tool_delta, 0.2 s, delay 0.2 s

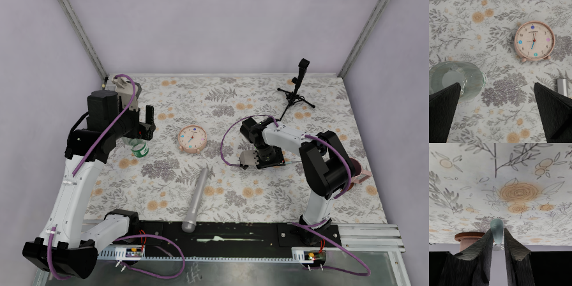R 235 900 437, 32 95 1, -8 2 100, 12. L -245 667 466, 21 58 79, 96 0 -26, 85. Camera 945, -2 86 51, 100 2 0

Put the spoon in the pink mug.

R499502490497502501488 L500500500500500500500
